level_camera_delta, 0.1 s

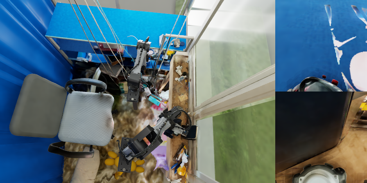R 262 1054 39, 53 77 -35, -53 -2 -85, 93. L 63 1322 785, 9 55 83, 99 0 -11, 58. Camera 1335, 0 96 29, 100 0 0

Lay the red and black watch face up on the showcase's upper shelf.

R501502502501499500500 L500502500499500500459
